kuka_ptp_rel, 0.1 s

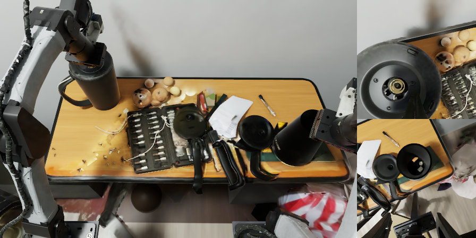R joints -23 64 83 -86 0 0, 192 -380 278, 36 -15 -92, -39 -92 0, 59. L joints -11 117 122 -73 1 1, 464 211 213, 36 -8 -93, -21 -98 0, 0. Camera -78 -37 826, 49 0 -87, 0 -100 0

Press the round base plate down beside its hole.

R: GRIP(59.9)
L: PTP_REL {A1 0.00, A2 -0.56, A3 -1.98, A4 1.46, A5 -0.01, A6 -0.02}
